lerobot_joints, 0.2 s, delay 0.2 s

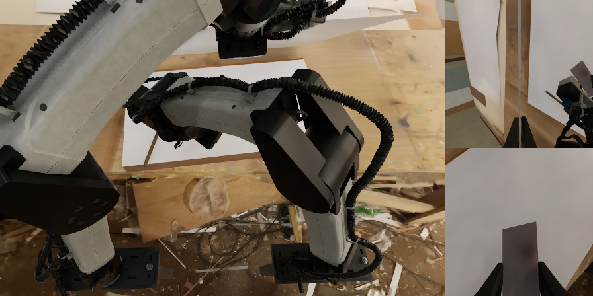R joints 53 117 87 -65 42 97, 312 -6 89, 50 -46 -74, -67 -74 1, 37. L joints -50 109 132 -82 -31 45, 336 -38 338, 68 -1 -73, -73 -7 -68, 3. Camera -26 -1 617, 46 -3 -89, -3 -100 2
{"right_j1.pos": 52.6, "right_j2.pos": 117.1, "right_j3.pos": 87.3, "right_j4.pos": -64.8, "right_j5.pos": 42.1, "right_j6.pos": 96.5, "right_grip.pos": 40, "left_j1.pos": -50.5, "left_j2.pos": 109.3, "left_j3.pos": 132.2, "left_j4.pos": -81.9, "left_j5.pos": -31.5, "left_j6.pos": 44.7, "left_grip.pos": 3}

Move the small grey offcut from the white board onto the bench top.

{"right_j1.pos": 52.6, "right_j2.pos": 117.5, "right_j3.pos": 87.4, "right_j4.pos": -64.6, "right_j5.pos": 42.8, "right_j6.pos": 96.4, "right_grip.pos": 0, "left_j1.pos": -50.5, "left_j2.pos": 109.3, "left_j3.pos": 132.2, "left_j4.pos": -81.9, "left_j5.pos": -31.5, "left_j6.pos": 44.7, "left_grip.pos": 0}
